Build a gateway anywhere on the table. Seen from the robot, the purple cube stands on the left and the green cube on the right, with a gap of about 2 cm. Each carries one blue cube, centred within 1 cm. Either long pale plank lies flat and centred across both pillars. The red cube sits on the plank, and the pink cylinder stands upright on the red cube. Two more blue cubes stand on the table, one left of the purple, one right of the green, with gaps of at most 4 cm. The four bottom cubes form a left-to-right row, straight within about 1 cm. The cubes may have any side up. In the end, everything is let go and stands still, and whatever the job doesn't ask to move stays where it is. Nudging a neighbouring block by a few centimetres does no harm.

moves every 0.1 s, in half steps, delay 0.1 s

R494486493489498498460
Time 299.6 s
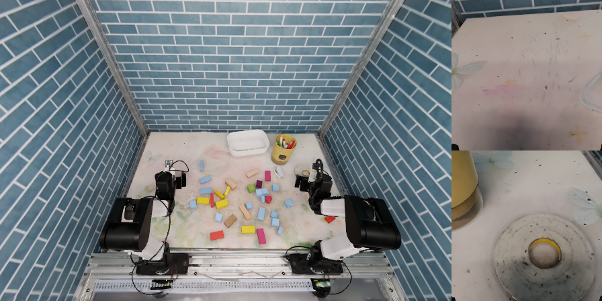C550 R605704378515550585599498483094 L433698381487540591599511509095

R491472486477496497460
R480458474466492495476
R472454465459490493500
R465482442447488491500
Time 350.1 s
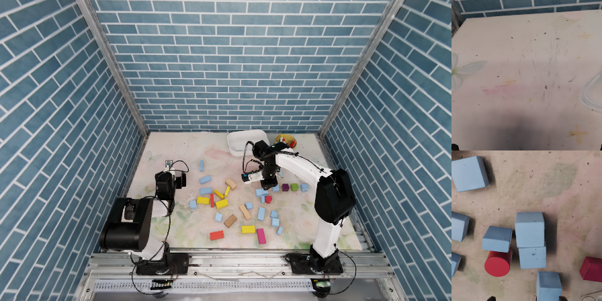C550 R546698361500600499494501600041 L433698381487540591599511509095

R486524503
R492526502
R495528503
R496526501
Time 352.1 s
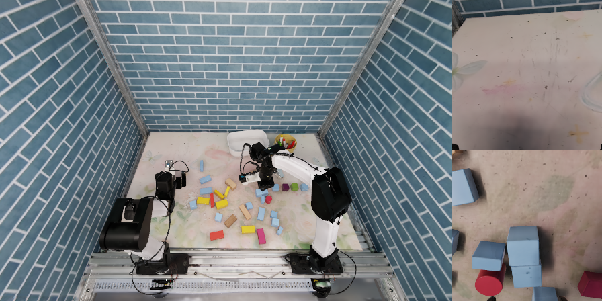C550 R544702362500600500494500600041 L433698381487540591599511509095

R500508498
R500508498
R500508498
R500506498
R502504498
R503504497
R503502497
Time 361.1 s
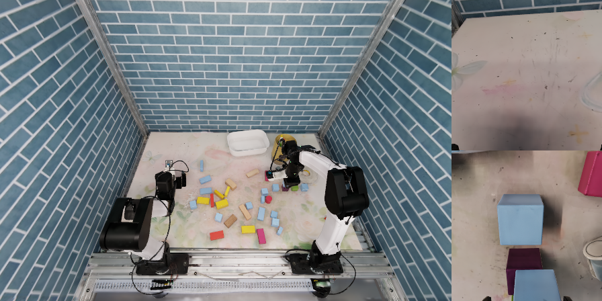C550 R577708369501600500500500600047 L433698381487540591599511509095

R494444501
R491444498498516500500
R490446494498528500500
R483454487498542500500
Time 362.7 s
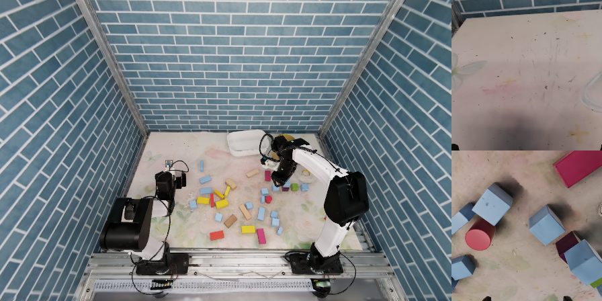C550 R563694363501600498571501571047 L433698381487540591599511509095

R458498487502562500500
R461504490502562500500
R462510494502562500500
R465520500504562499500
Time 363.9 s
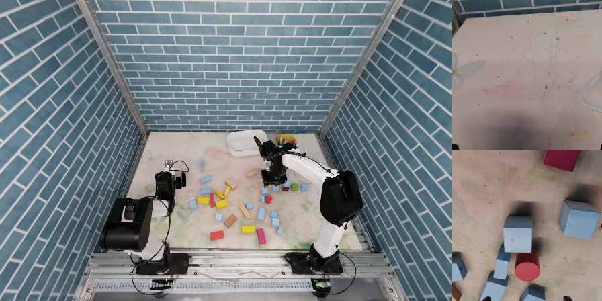C550 R553698361500600500599500511047 L433698381487540591599511509095

R487534513500506498500
R488530511
R490524510
R492520508
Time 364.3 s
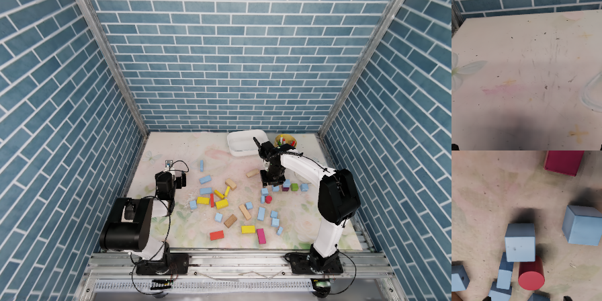C550 R552700362499600499600501509047 L433698381487540591599511509095

R493518506
R493518506
R493518504
R493518506
R493518506
R493518506
R493518506
R493518506
R495516503
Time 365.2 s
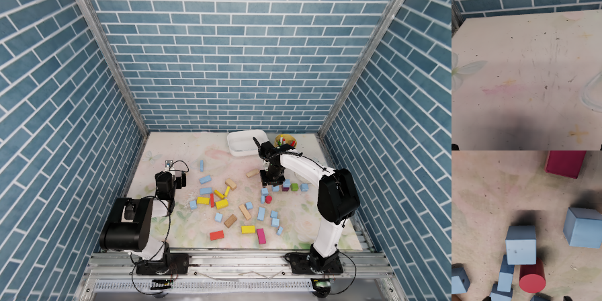C550 R552701362499600499600501508047 L433698381487540591599511509095

R495508503
hold
hold
hold
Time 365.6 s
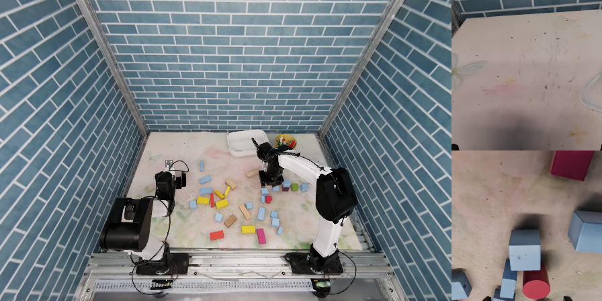C550 R551702363499600499600501508047 L433698381487540591599511509095

R498520502
R495540505
R495558503
R495564505
R497552505
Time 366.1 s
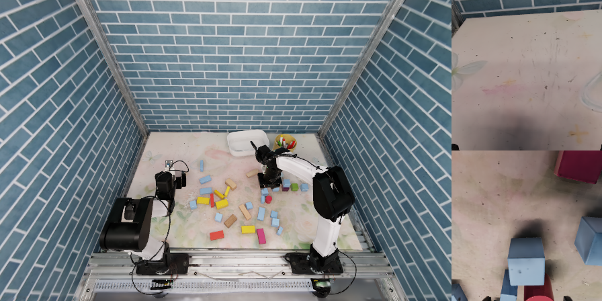C550 R550710362500600497600500508047 L433698381487540591599511509095

R497540507
R498530509506498501500
R498528509
R499528506
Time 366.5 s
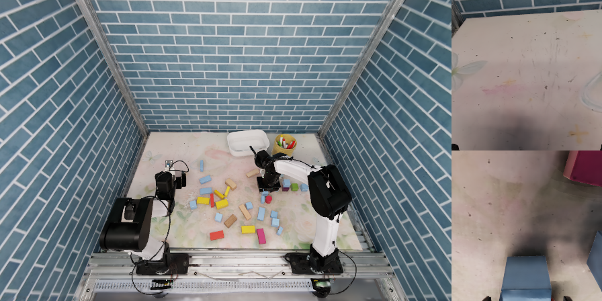C550 R550715362500600498600500508047 L433698381487540591599511509095

R501528504
R501520504502498498468
R501510504502498498468
R501504504502498500483
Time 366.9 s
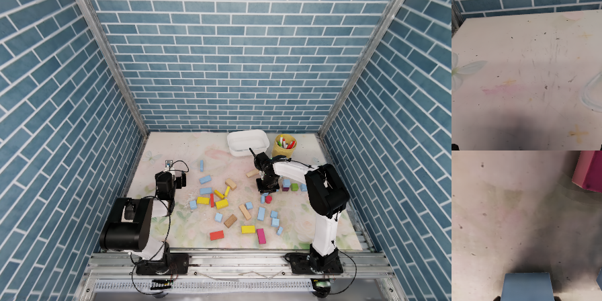C550 R550719362500600498600500508031 L433698381487540591599511509095

R503504503502498498487
R502504502502498498487
R502504502502498498488
R502484502
R502464502
R502440502
R501416504
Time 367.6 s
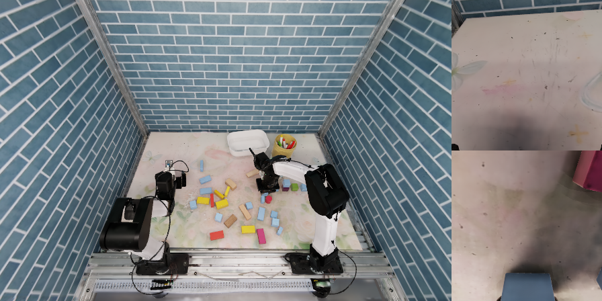C550 R550718362500600498600500508029 L433698381487540591599511509095

R507408505504484499490
R515406503506468501490
R531418499506454499490
R545430498506444499490
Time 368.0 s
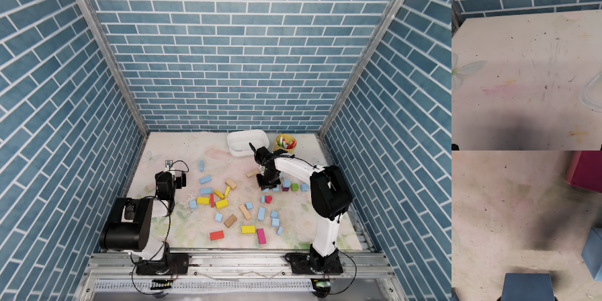C550 R550709363500600498599500515029 L433698381487540591599511509095

R558442502506440499490
R567450506506440499490
R569458505506438499490
R567466499505436497490
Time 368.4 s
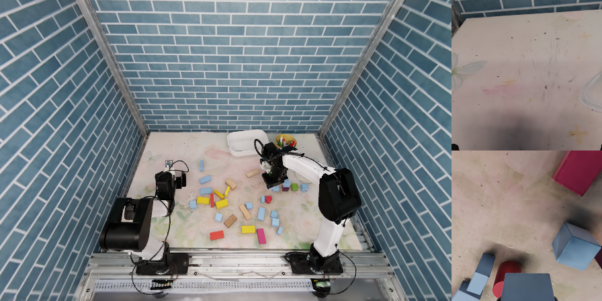C550 R557703363500600500592500540029 L433698381487540591599511509095

R567472495503434497490
R567474495503434497490
R567474499505434497490
R567476497505434497490
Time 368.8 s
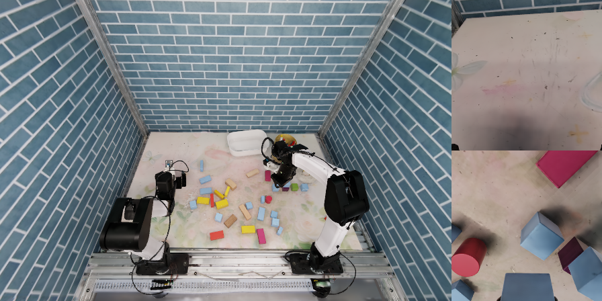C550 R566701364500600500577500563029 L433698381487540591599511509095

R567474497505434497490
R566474500506434499490
R564474500506434499490
R563476498506434499490
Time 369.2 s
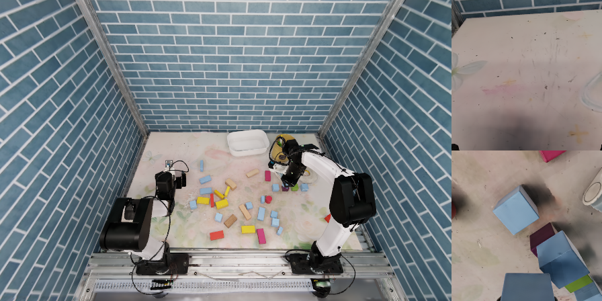C550 R576700364501600501557498582029 L433698381487540591599511509095

R561480499506434499490
R562484501506434499490
R555494508506434499490
R546502514506436499490
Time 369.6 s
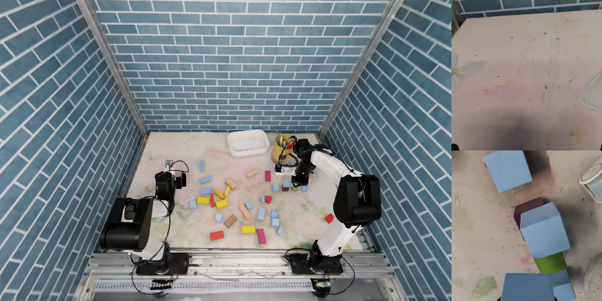C550 R586700365501600502532498595029 L433698381487540591599511509095

R531502512506450499490
R519512512504462499490
R510520510502472500490
R508524510500478500490
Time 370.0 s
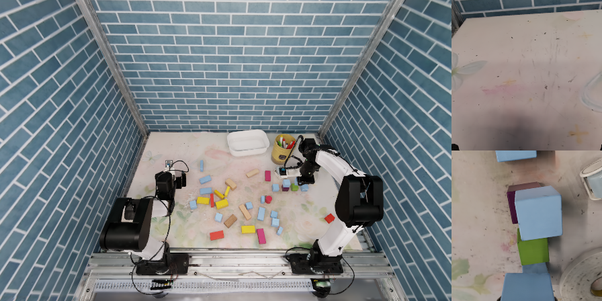C550 R590700367501600505511495599029 L433698381487540591599511509095

R510522508498482500490
R510516508500486500490
R510514506500490500490
R508514507
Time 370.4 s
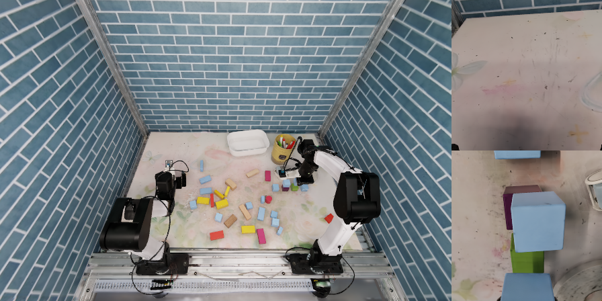C550 R590704369501600505503495600029 L433698381487540591599511509095

R507516505
R509516502
R508510500
R508504498
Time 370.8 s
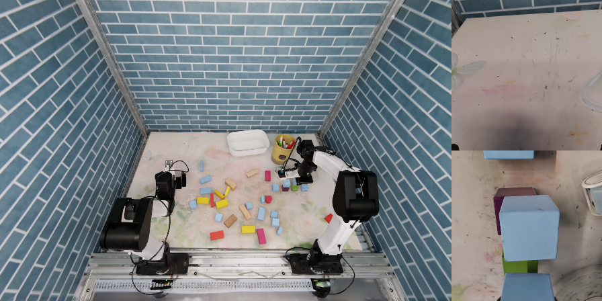C550 R590706370501600506501494600029 L433698381487540591599511509095

R507502496
R507502494
R509502494
R509502494
R509502494
R509502494
R509502494
R507502494
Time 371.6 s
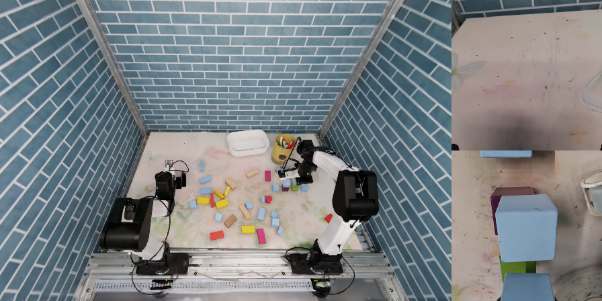C550 R591706371501600506501494600029 L433698381487540591599511509095

R503500495
R499500496
R497500495
R497500497
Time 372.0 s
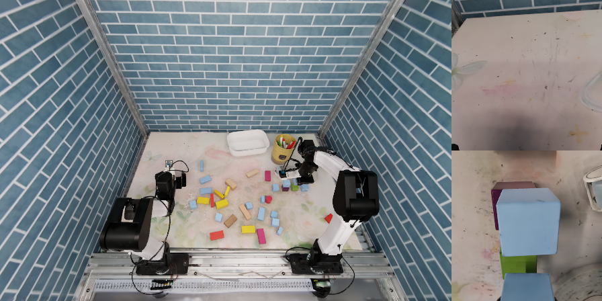C550 R592706370501600506500494600029 L433698381487540591599511509095

R497500495
R497500497
R497500497
R497500497
R497500497
R497500497
R497500497
R499500496
R497500497
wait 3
R497508497497502503490
R497516497494502501490
R497524495492502502490
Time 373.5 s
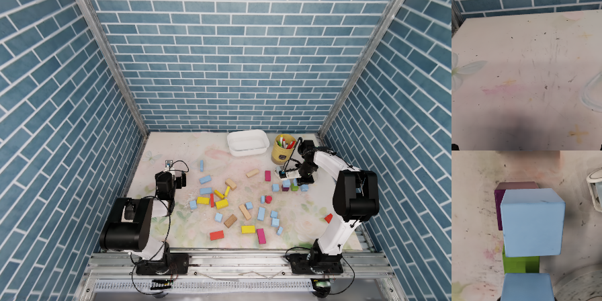C550 R592707370501600505500495600029 L433698381487540591599511509095

R499526494490500502490
R497520497492500502490
R497518497494500501490
R498508498496502501520
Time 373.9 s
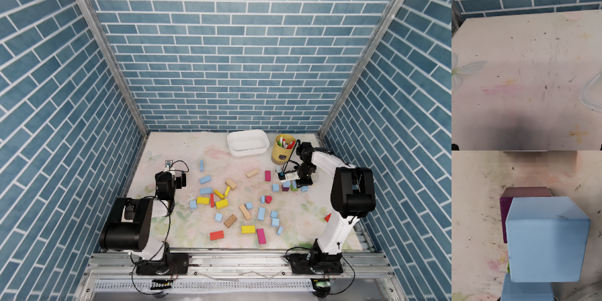C550 R591711369501600499500501600029 L433698381487540591599511509095

R498502500500502500520
R498500500500502500514
hold
hold
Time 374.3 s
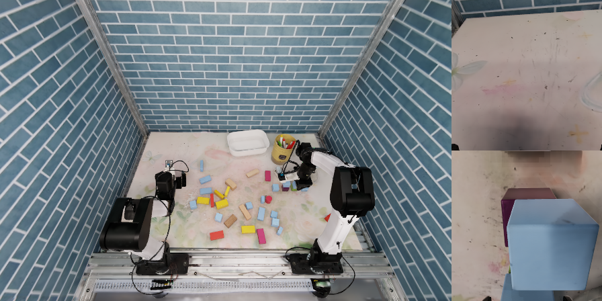C550 R591712369501600498500502600047 L433698381487540591599511509095

hold
R498480500
R498460500
R489422507500496500500
R479388517504490501500
R456396524504484501500
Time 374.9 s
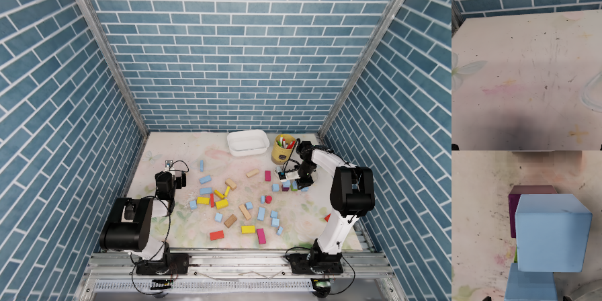C550 R591707369501600497500503600047 L433698381487540591599511509095

R431422521502478502500
R418448516498474500500
R439472510496480501500
R440486517494482501500
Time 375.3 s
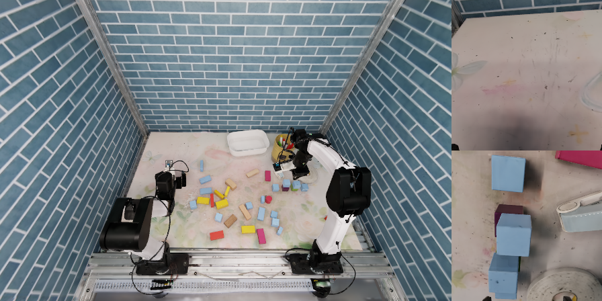C550 R581695375501600501489499599047 L433698381487540591599511509095

R437490522496482499500
R423486533500478500500
R433486523500482500500
R435486523500482500500
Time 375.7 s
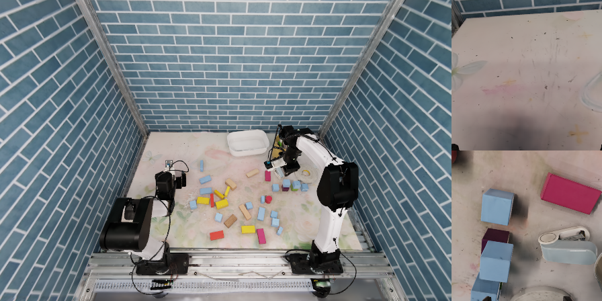C550 R569694380501600499478501597047 L433698381487540591599511509095

R436486526498482500500
R425486533500478500500
R439490522500482500500
R438490516498480498500
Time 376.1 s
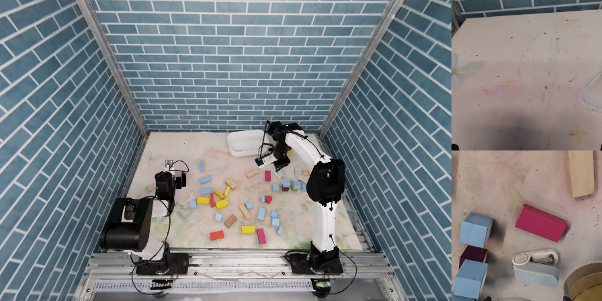C550 R558693385500600501469500595047 L433698381487540591599511509095

R436486518498480498500
R438486526498480498500
R436500518502478502500
R444510508504478501500
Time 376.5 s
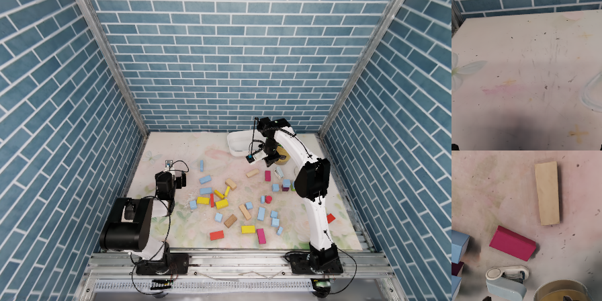C550 R548691391500600502461498592047 L433698381487540591599511509095

R451512509507480503500
R462508513509486502500
R471518517507488503500
R477522517506488501500
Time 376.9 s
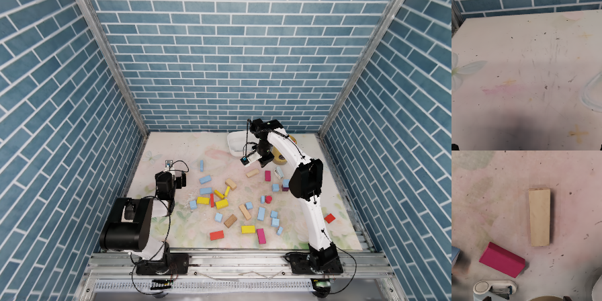C550 R543693390499600502455498589047 L433698381487540591599511509095

R481526516504488501500
R483528514502488500500
R482526510502490500500
R486524509500492500500
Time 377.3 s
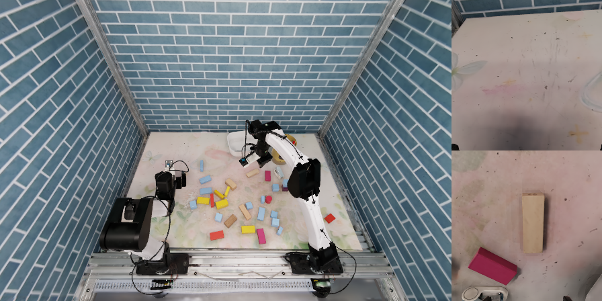C550 R542696391499600503452497588047 L433698381487540591599511509095

R486520509502492500500
R489520507500494500500
R490516508
R489510507
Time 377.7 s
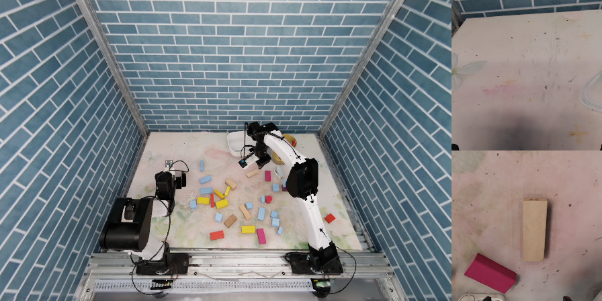C550 R542699392500600501450499587047 L433698381487540591599511509095

R489506507
R489506507
R489506507
R489506507
R489504507
R489504507
R489504507
R489502507
R489502507
R489502507
R489502507
R489502507
R491502506
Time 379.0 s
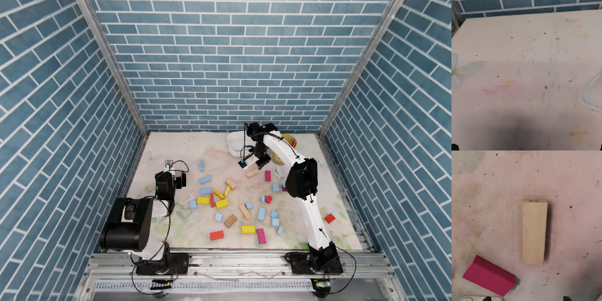C550 R541701392500600501450499586047 L433698381487540591599511509095

R493500506
R495496505
R497496505
R498496502
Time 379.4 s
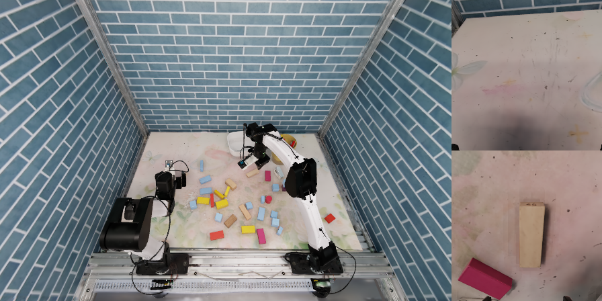C550 R540701392500600501449499586047 L433698381487540591599511509095

R498496502
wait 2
R493514506500502500500
R488528511
R488542509498504498500
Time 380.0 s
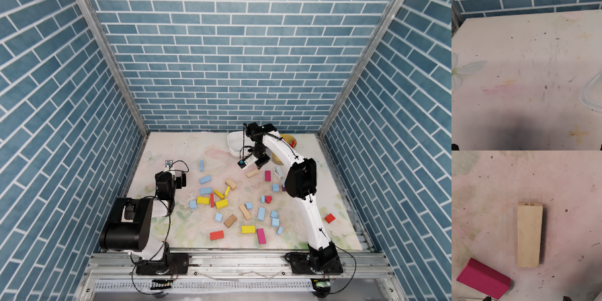C550 R540702393500600502449498586047 L433698381487540591599511509095

R487548507498506498500
R491546506498508498500
R493544506500510498500
R498544500498508498500
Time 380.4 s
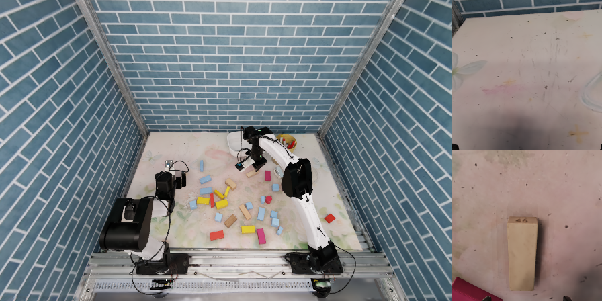C550 R538708394500600500449500586047 L433698381487540591599511509095

R502546498498508498500
R502542498500506498500
R502538500
R500532502
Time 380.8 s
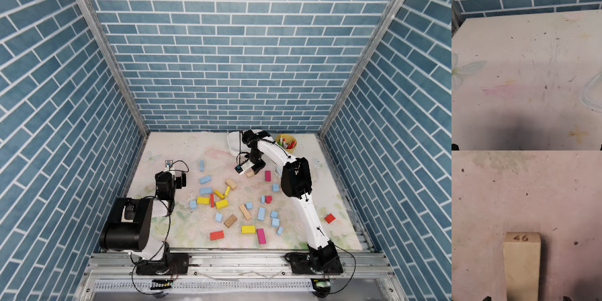C550 R538715393501600499450502587047 L433698381487540591599511509095

R500528502
R500526502
R502526500
R500516502502506500464
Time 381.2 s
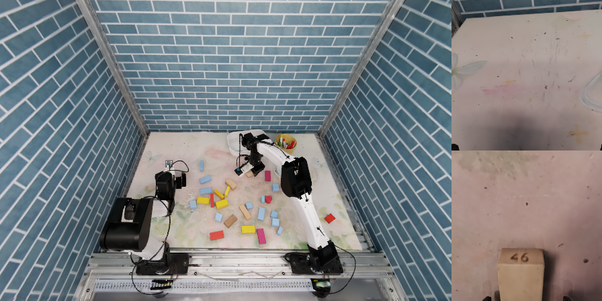C550 R538720393501600499450501587047 L433698381487540591599511509095

R502510500500506500464
R502504500500506500480
R503504497500504498488
R503504497500504498488
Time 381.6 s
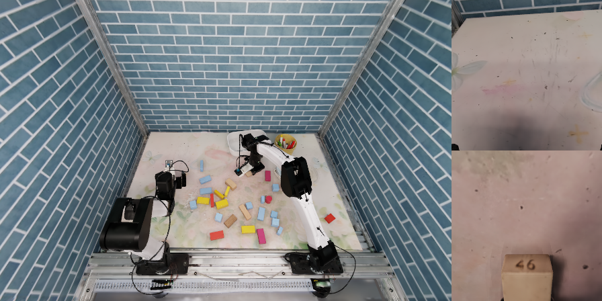C550 R538721394500600500450500587024 L433698381487540591599511509095

R503504497500504498488
R503484497
R503464495
R509422494500508498490
R512388489500512500490
R537394473500520498490
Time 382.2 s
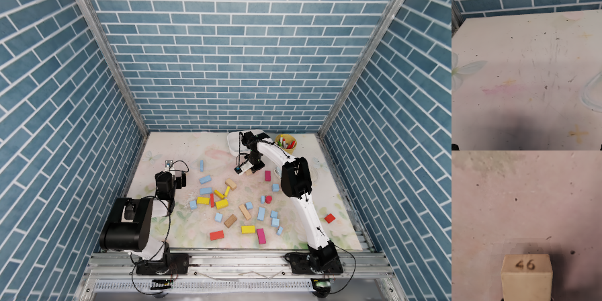C550 R537716395500600501451499587024 L433698381487540591599511509095

R561410454497526497490
R580418443497528497490
R566428465502524500490
R570438474506526501490
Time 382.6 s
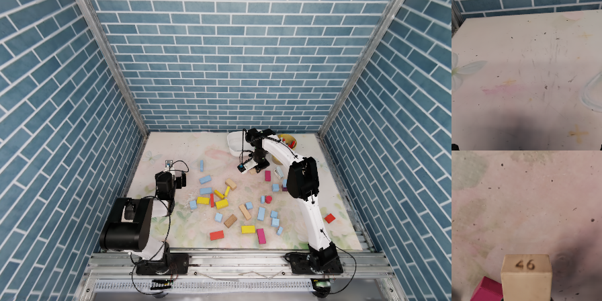C550 R543706388501600498457503590024 L433698381487540591599511509095

R575452469508528500490
R585458457506528501490
R566456475511524502490
R566452483515524503490
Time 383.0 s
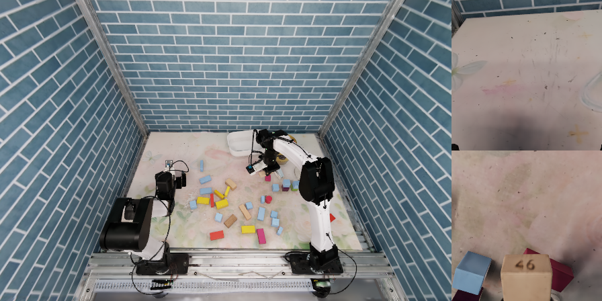C550 R555701380502600496468505595024 L433698381487540591599511509095

R567456479515526503490
R580460464511528502490
R567460477513524501490
R567458477513524501490
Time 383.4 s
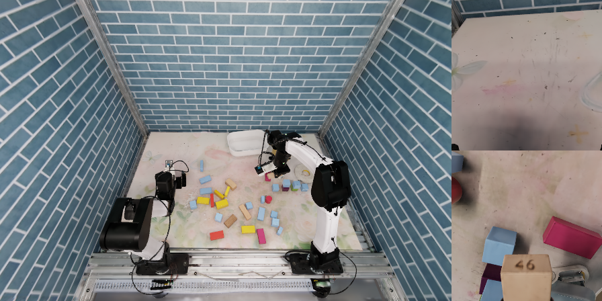C550 R565698375501600498478502597024 L433698381487540591599511509095

R569462470513524501490
R581464459508528500490
R563466472508522500490
R559474481511522502490
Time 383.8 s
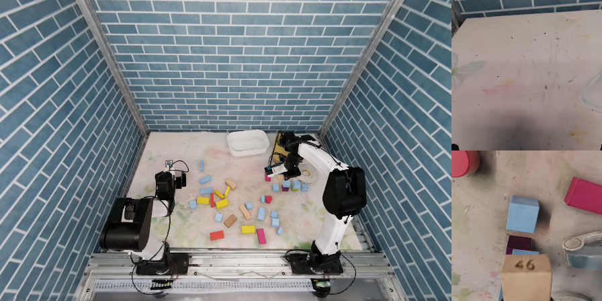C550 R575695370500600500488500599024 L433698381487540591599511509095

R557488479508520500490
R562494476506520501490
R548488487508516500490
R527494502510512500490
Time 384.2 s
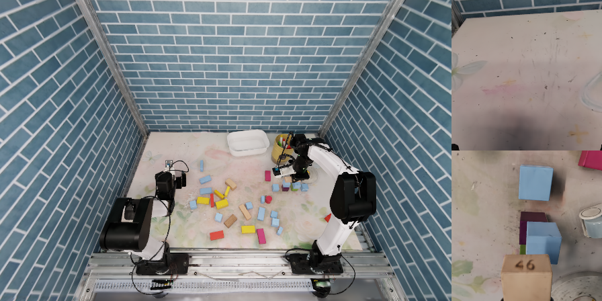C550 R583696367500600500496500600024 L433698381487540591599511509095

R512502510510508500490
R511508512508508500490
R510510510506508501490
R512512510504508501490
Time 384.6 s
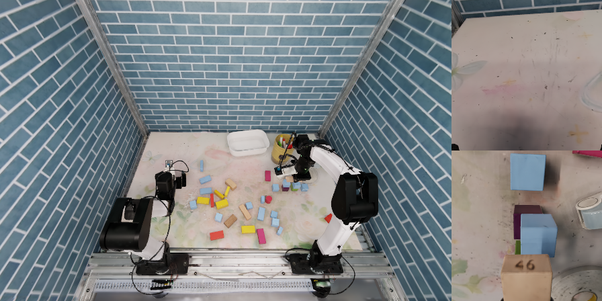C550 R584697369500600504497496600024 L433698381487540591599511509095

R512516508502508500490
R511520506500508500490
R510520506500508500490
R509516504500508500490
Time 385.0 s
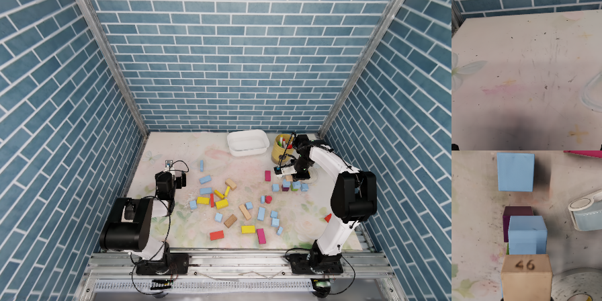C550 R584699371500600504497496600024 L433698381487540591599511509095

R510510500500508500490
R510504498500508500490
R511502495500508500490
R511502495500508500490
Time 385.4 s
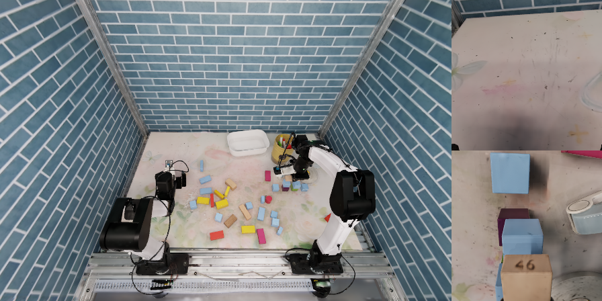C550 R584700372500600505497496600024 L433698381487540591599511509095

R511502495500508500490
R509502496500508500490
R511502493500508500490
R509502494500506500490
R507500496
R507498496
R507498496
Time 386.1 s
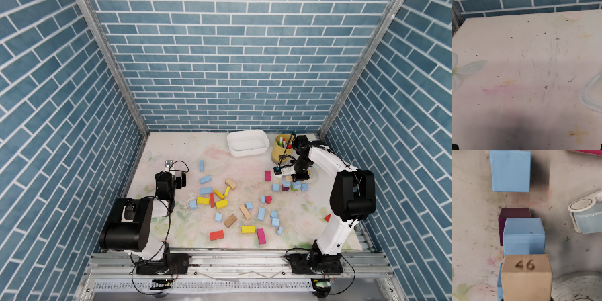C550 R584701371500600504498496600024 L433698381487540591599511509095

R507498496
R505498497
R507498496
R506498499
R506496499
R504496499
R504496499
R504496499
R504496499
R504496499
R504496499
R503496497
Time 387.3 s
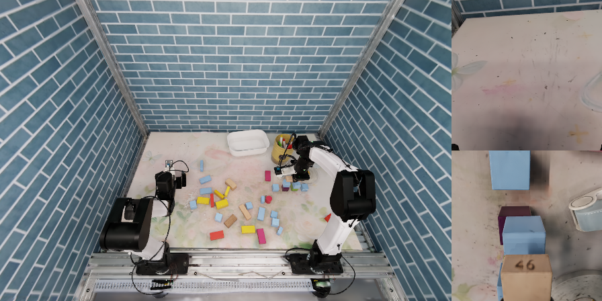C550 R585701371500600504500496600024 L433698381487540591599511509095

R502496498
hold
R500494500
R500494500
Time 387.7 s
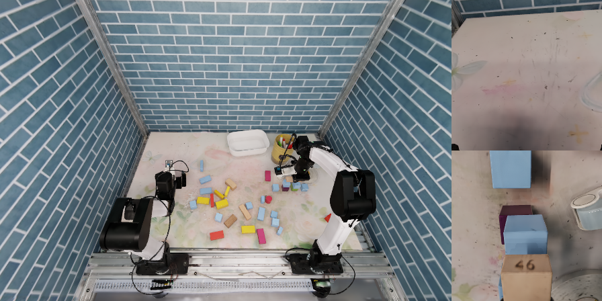C550 R585701371500600503501497600024 L433698381487540591599511509095

R494502499500500500490
R489508498498500500490
R487514499496500499490
R487518497494500499490
R491522496492500500490
R491526496492498500490
